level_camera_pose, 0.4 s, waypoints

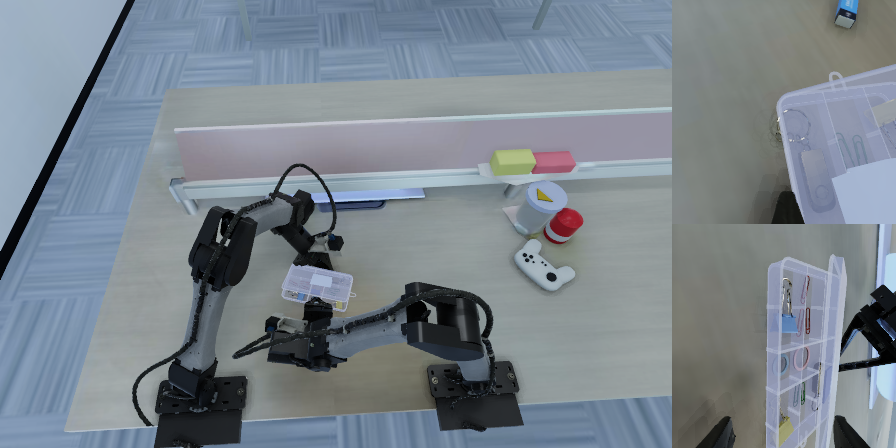R -59 892 333, -9 65 75, 12 -74 66, 60. L -28 925 467, 62 68 -39, -40 -15 -91, 0. Camera 944, -1 83 55, 100 1 0
R485723333491565575512426566060 L493731367562568461460485409000

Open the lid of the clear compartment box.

R486721341490562578516424563060 L493731367562569461460485410000
